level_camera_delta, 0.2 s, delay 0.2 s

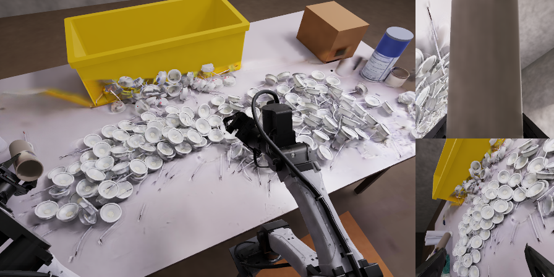R 86 561 466, -44 51 74, 68 73 -9, 92. L -590 690 426, 18 13 97, -47 -86 20, 70. Camera 874, 0 79 61, 100 0 0

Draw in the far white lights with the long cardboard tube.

R490502497501524528500 L517518446496495493458
